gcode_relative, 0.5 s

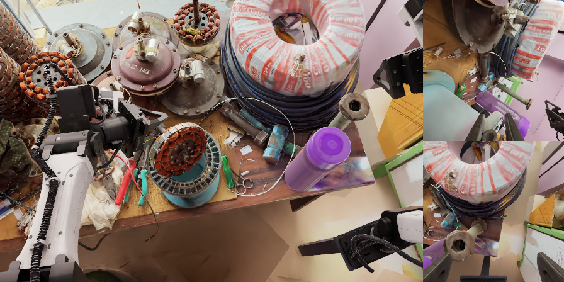R 275 -353 310, 45 -1 -89, 0 -100 1, 94. L 394 85 171, 15 -83 -54, 35 -46 81, 23. Camera 88 86 870, 31 -12 -94, -36 -93 0

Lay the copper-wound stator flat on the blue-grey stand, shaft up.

T2 G91 G1 X-3.6 Y-1.7 Z2.0 A-0.3 B-0.6 C-0.3 S22.7
